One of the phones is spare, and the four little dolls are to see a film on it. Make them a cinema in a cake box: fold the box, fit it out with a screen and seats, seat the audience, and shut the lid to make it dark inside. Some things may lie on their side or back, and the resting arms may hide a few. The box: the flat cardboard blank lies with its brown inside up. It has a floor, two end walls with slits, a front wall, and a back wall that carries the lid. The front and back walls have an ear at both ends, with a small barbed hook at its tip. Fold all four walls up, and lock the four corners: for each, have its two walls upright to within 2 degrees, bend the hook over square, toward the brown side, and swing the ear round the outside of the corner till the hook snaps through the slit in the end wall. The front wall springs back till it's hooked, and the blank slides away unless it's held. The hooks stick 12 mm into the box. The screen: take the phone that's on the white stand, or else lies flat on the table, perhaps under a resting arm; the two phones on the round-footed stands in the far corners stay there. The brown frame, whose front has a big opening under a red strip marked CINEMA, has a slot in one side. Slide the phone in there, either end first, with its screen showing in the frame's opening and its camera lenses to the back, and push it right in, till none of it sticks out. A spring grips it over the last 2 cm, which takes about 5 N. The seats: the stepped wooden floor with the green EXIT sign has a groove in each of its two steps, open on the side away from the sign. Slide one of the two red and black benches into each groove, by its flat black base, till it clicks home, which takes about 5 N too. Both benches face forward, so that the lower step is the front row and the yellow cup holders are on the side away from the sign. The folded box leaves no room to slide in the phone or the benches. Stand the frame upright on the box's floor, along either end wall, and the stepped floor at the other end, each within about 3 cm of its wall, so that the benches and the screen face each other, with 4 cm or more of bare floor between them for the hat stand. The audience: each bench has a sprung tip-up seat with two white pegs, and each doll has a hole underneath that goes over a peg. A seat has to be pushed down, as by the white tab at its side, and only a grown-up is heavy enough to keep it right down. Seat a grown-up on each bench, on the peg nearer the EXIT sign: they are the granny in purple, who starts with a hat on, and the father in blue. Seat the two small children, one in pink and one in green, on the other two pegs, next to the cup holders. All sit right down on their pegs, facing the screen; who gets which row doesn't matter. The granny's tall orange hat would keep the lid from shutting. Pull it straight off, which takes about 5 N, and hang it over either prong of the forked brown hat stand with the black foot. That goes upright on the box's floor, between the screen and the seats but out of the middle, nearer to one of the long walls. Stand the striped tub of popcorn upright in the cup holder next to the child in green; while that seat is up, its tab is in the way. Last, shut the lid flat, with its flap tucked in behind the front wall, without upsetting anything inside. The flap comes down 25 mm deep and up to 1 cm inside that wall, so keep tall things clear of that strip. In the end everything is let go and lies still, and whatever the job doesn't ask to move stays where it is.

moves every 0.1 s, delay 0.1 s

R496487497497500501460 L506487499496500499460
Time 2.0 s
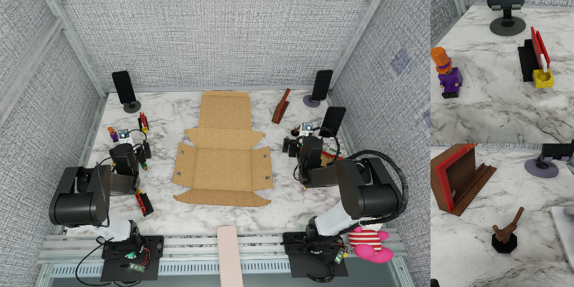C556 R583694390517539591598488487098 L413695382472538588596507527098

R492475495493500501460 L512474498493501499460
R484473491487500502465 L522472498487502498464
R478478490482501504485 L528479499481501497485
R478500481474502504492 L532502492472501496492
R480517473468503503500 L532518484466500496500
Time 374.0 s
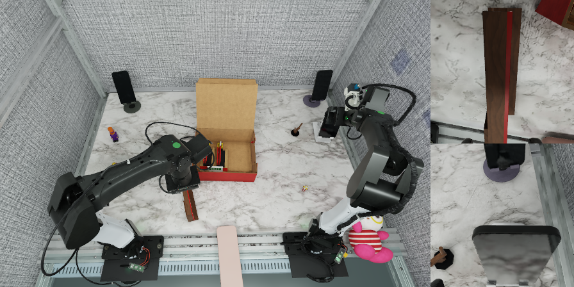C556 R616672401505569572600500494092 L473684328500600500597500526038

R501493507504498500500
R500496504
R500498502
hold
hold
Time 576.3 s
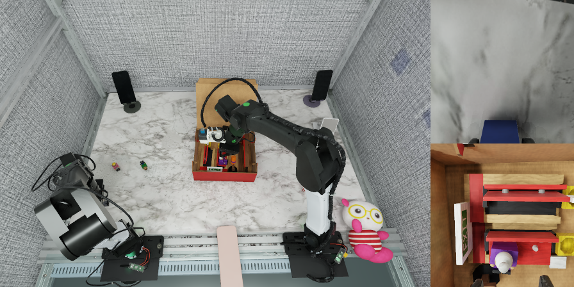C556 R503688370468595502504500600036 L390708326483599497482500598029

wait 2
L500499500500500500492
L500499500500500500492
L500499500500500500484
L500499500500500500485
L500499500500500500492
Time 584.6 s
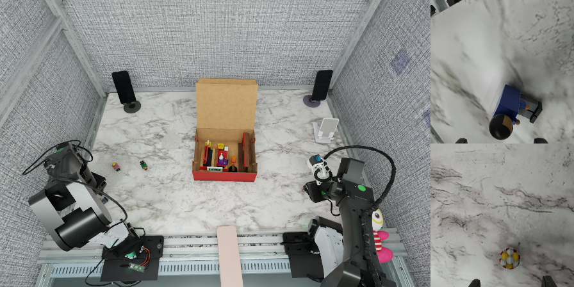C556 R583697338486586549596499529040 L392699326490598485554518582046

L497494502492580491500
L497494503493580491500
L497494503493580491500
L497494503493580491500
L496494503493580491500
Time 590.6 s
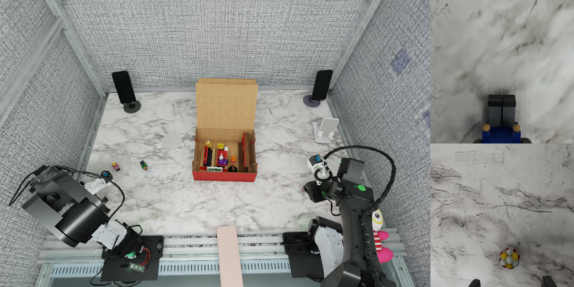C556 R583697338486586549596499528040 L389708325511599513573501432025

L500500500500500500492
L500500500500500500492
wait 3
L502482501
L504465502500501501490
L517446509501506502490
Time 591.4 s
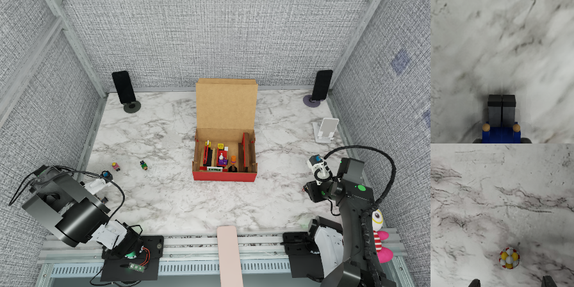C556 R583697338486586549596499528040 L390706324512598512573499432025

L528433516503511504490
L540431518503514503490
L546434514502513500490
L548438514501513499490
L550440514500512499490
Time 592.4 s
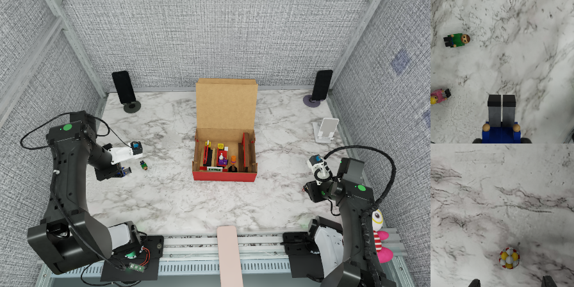C556 R583697338486586549596499528040 L421669339513598513541507409025

L527489516499502501490
L533491520499504502490
L527491518501503502490
L526491519501503502490
L527490522502503501490
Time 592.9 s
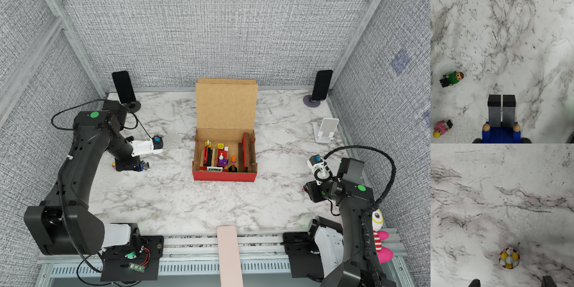C556 R583697338486586549596499528040 L434668343514599507531502405025

L533490526502505501490
L528492522502504501490
L528493522503504500490
L530493523503504500490
L536493527504506499490
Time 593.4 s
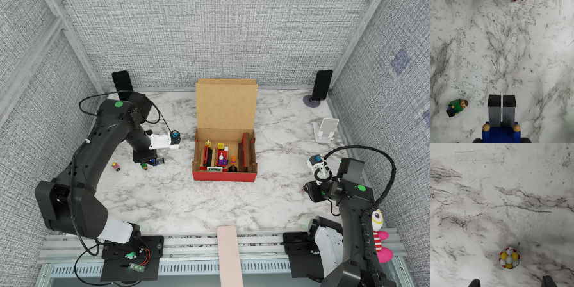C556 R583697338486586549596499528040 L447668349514599502522498403025

L531493524504505499490
L530497524504505499490
L532499524504506498490
L538502527504508498490
L533502524505506498490
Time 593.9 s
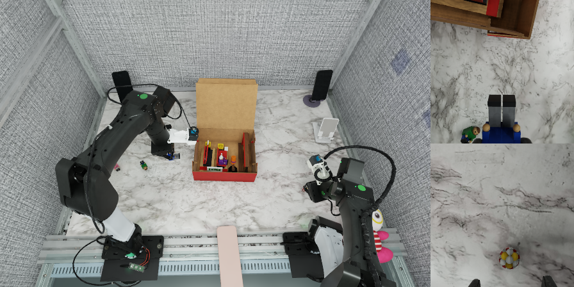C556 R583697338486586549596499528040 L460671355514599498512497401025

L533504524505506497490
L534506524506506497490
L539508527506508497490
L533506524505507497490
L532509524505506496490
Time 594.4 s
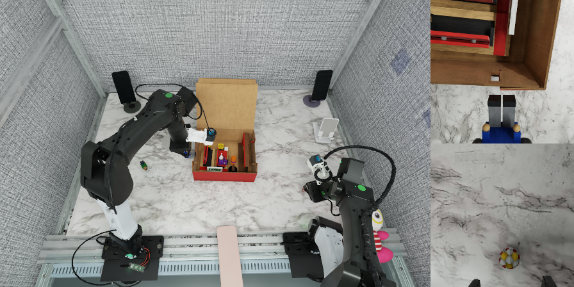C556 R583697338486586549596499528040 L472677361513599496501496400025

L529509522505504496490
L529510521505504496490
L529509520505504496490
L525505518506503496490
L517503516506502496490
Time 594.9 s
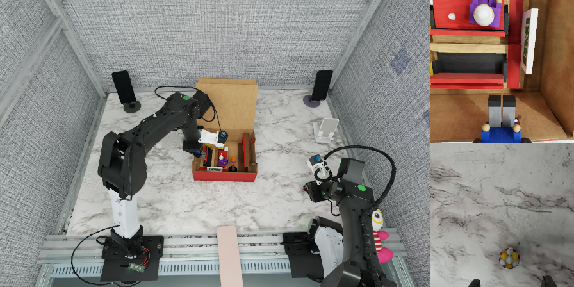C556 R583697338486586549596499528040 L481685365513599495495496400025

L510501513505501496490
L505502511504500496490
L504502508503500497490
L502504505502500498490
L500505505502500498490
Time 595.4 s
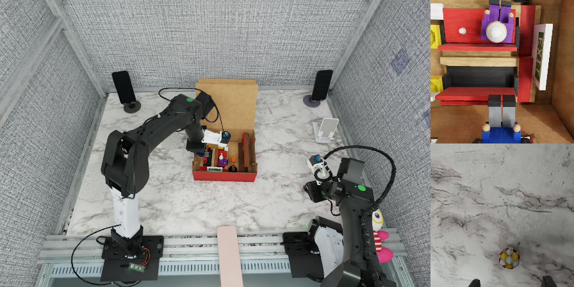C556 R583697338486586549596499528040 L484687367515599498494499400025

L499506505
L498505506502500498490
L499501508503500497490
L500498508503500497490
L501496507503501497490
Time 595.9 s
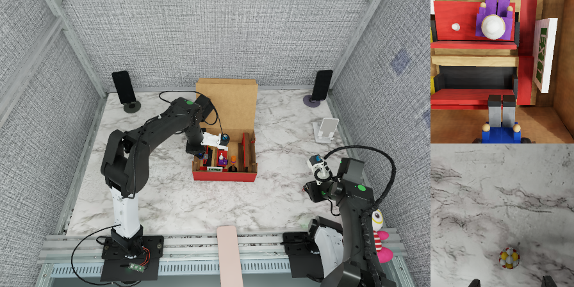C556 R583697338486586549596499528040 L483690367515599497494498400025

L501495506503501498490
L501495505503501498490
L501495505503500498490
L501495505502500498490
L501496504
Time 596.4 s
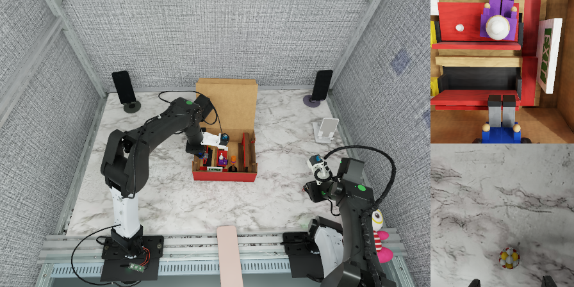C556 R583697338486586549596499528040 L483690368515599498493499400025

L501496502
L501496502
L501496501
L501496501
L501496501
L501497501
L501496501
L501497501
L501497501
L501497501
L501497501
L501497501
L500497501
hold
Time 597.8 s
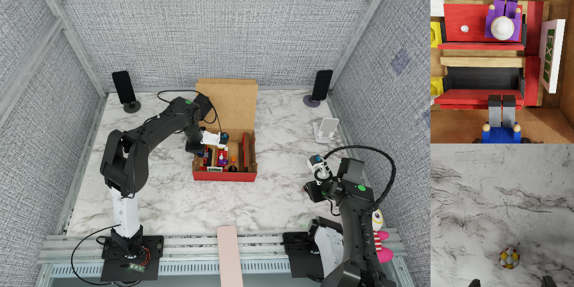C556 R583697338486586549596499528040 L483690369517599499493500400025

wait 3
L500503500
L500505500500500499490
L501507500
L501510499
L502511498
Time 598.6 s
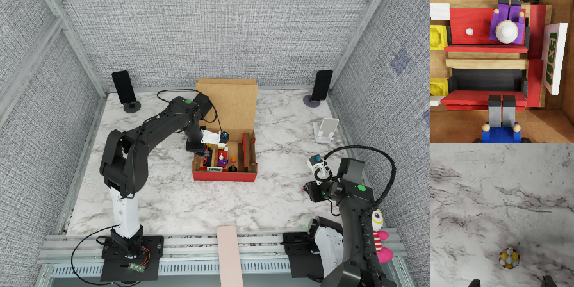C556 R583697338486586549596499528040 L484689369518598501493502400025

L502513496
L503512496
L505513495
L506513494
L506514494497500501490
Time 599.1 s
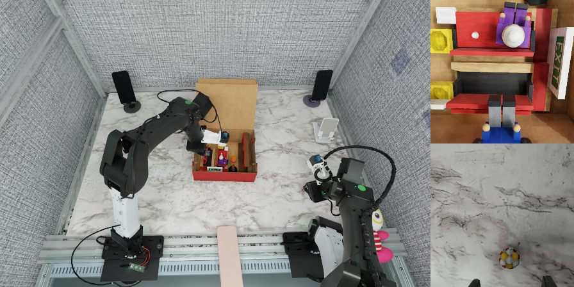C556 R583697338486586549596499528040 L484690370519598502494503400025

L507514494497500501490
L507514494497500501490
L507515495497500502490
L507515495497499502490
L507516495497499502490
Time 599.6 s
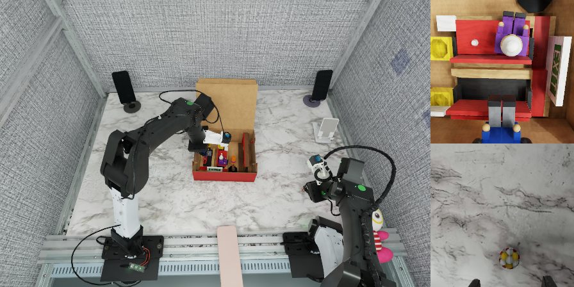C556 R583697338486586549596499528040 L486690370519598502493504400025

L507516496497499502490
L505516497497500502490
L504516498497500502490
L503516498497500502490
L503516498497500502490
L503516498497500502490
L503516498497500502490
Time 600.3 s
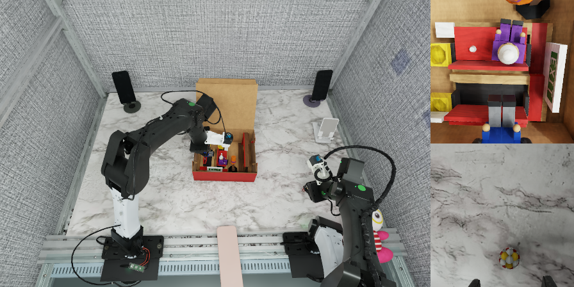C556 R583697338486586549596499528040 L488690369520598502493504400025

L502515498497500502490
L501511498497500502490
L499506498
L497505498
L496505498
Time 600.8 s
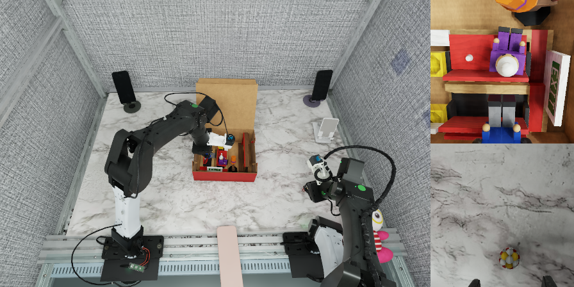C556 R583697338486586549596499528040 L489692369520598501493502400025

L495505498
L495505498
L494504498499499503490
L494504498
L496501498
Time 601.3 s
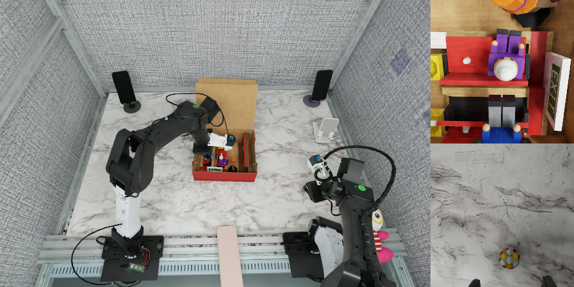C556 R583697338486586549596499528040 L489694369519598500493501400025

L497497499
L498497498
L498497499
L498497499
L499496499
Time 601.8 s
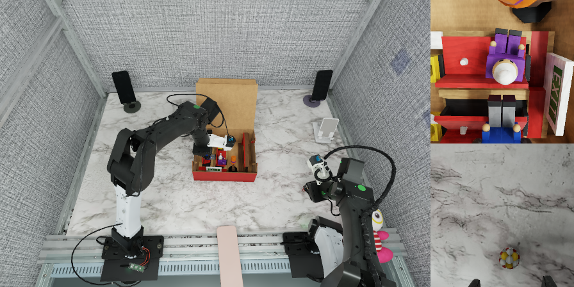C556 R583697338486586549596499528040 L489695369518598499493500400025

L500496500
L500496500
L500495500
L501495500
L501495501
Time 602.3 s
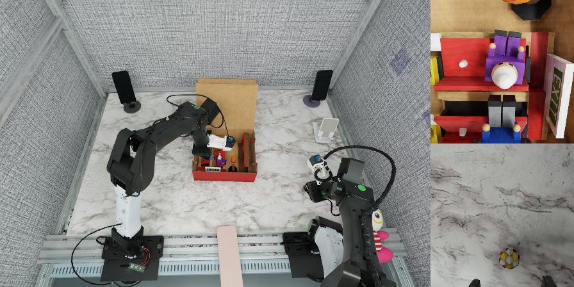C556 R583697338486586549596499528040 L488695368517599499493500400025

L503499501
L504502500
L502505501
L501507501
L501506502
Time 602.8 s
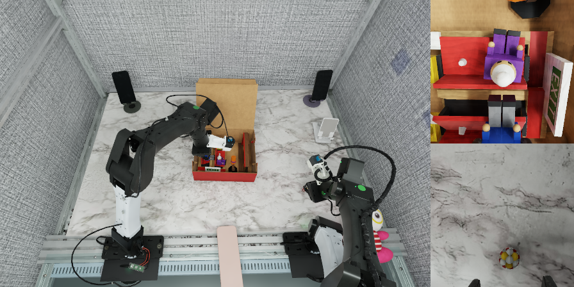C556 R583697338486586549596499528040 L488695368517599500494501400025

L501504502
L501502503
L502502503
L502501504
L503500505
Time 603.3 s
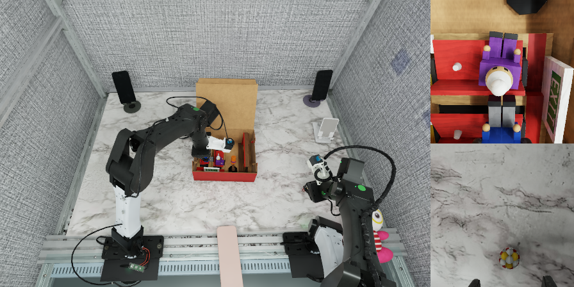C556 R583697338486586549596499528040 L488696367516599499494500400025

L503500505
L503500505
L503500504
L503500503
L503500502
L503500501
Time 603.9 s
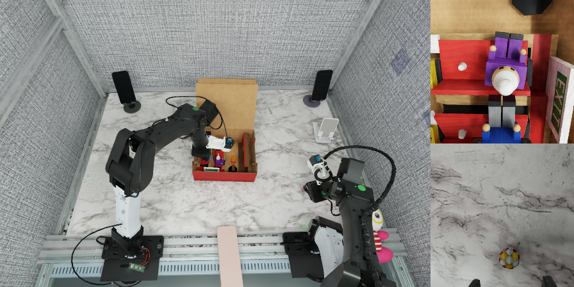C556 R583697338486586549596499528040 L488696368517599500494501400025

L502500500
hold
hold
L499499499
L497498498499499500490
L494498498
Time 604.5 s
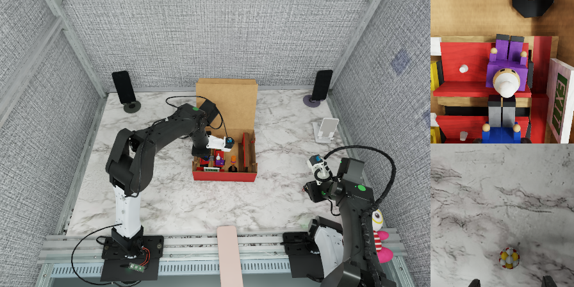C556 R583697338486586549596499528040 L488696368518598500494501400025

L492498498
L491500497
L491501495
L493501494
L496498496
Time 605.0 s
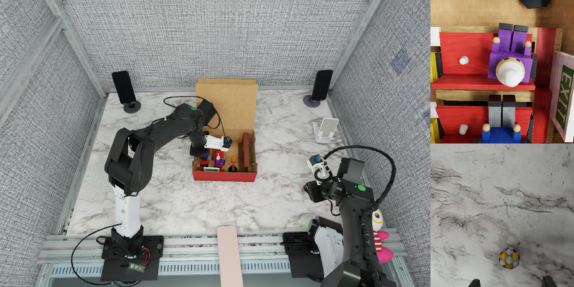C556 R583697338486586549596499528040 L486697369517599499495500400025

L498495497
L498495498
L498495497
L498495497
L498496497
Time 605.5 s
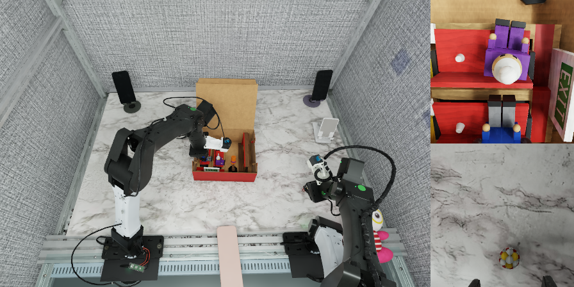C556 R583697338486586549596499528040 L485697368517598499495500400025

L499497498
hold
hold
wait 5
L499502499
L499503499500500500490
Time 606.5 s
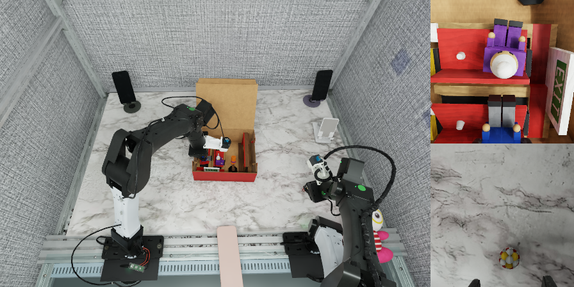C556 R583697338486586549596499528040 L485696368518598500495501400025

L499504500
L500504501
L502503503
L503503503
L504504503
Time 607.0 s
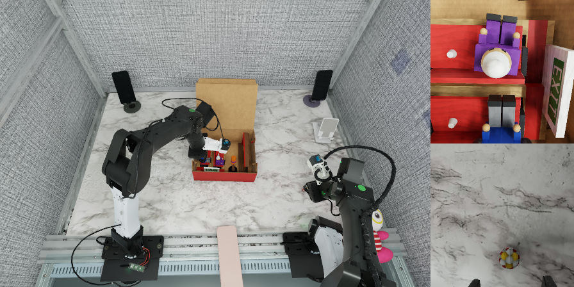C556 R583697338486586549596499528040 L485698367517599499495499400025

L504505503
L505506503
L505507503
L505507503
L505507503
L505507503
L505507503
L504507503
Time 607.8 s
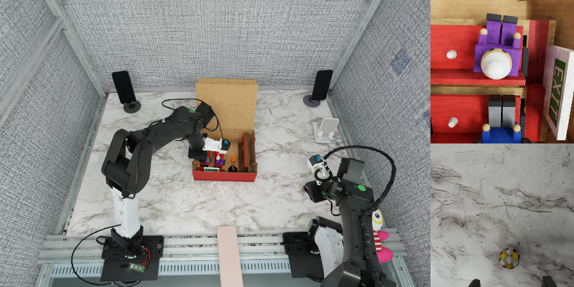C556 R583697338486586549596499528040 L485698367517598499495500400025

L503506504
L502506503
L501506501
L500504499
L500502498
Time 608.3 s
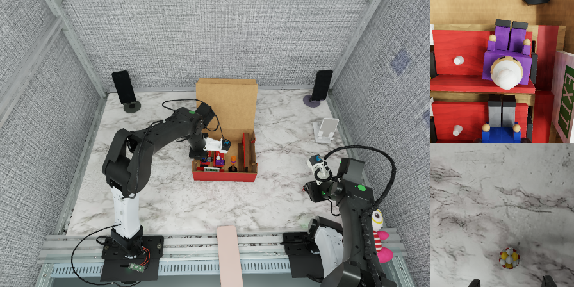C556 R583697338486586549596499528040 L486700368519598501495502400025

L499501498
L499501498
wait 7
L499501499499500500514
L499501499499500500509
L499500499499500500506
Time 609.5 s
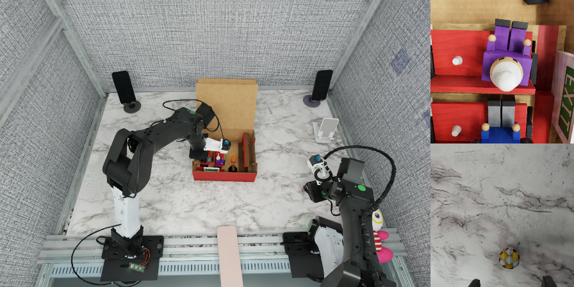C556 R583697338486586549596499528040 L485700368518598500495501400031

L500496501
L500496501
L500496501
L500482501
L500468501
L501456502
L501450501
